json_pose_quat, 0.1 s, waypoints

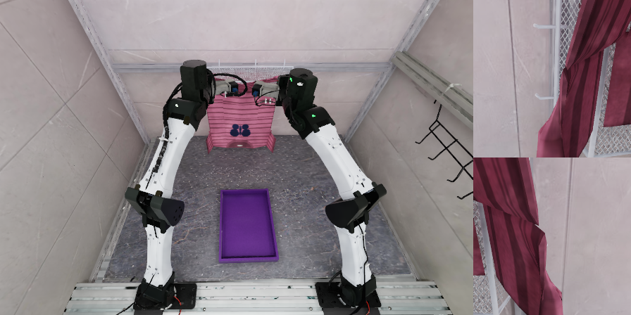R 582 -99 462, 100 1 -4, 4 1 100, 11. L 585 172 464, 99 1 -15, -15 1 -99, 11. Camera -51 68 801, 64 0 -77, -1 -100 0
{"right": {"position": [0.582, -0.099, 0.462], "rotation": [0.491, 0.505, 0.516, 0.488], "gripper": 0.011}, "left": {"position": [0.585, 0.172, 0.464], "rotation": [0.465, -0.536, 0.538, -0.455], "gripper": 0.011}}

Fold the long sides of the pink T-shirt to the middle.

{"right": {"position": [0.582, -0.099, 0.463], "rotation": [0.487, 0.509, 0.513, 0.491], "gripper": 0.000}, "left": {"rotation": [0.463, -0.534, 0.540, -0.457], "gripper": 0.000}}
